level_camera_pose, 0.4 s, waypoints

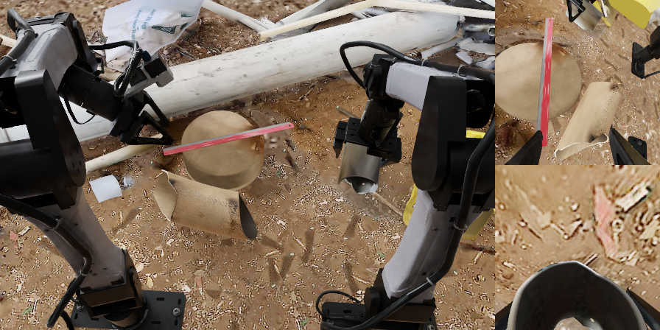R 253 671 455, 0 100 0, 96 1 -27, 91. L -152 525 417, 77 63 -7, 23 -38 -89, 63. Camera 699, 0 84 54, 100 0 0
R563668364500600500596501473091 L462631354577563493523462411063

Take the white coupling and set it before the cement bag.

R564661364500600500596500473092 L458632354572569493522468408062
